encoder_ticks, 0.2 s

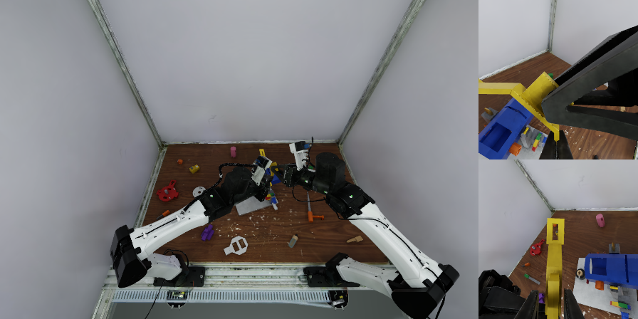R joints 32 63 69 -26 -14 27, 282 -74 362, 63 70 -34, 50 -70 -51, 25. L joints -54 77 69 -10 -2 -8, 266 -51 324, 58 -75 -32, -76 -64 12, 3. Camera -130 49 910, 64 2 -77, 0 -100 -2
2409,2766,2836,1756,1884,2359,25,1435,2930,2828,1937,2025,1953,3

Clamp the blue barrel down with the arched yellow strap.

2408,2770,2832,1760,1886,2363,24,1435,2930,2828,1937,2025,1953,0
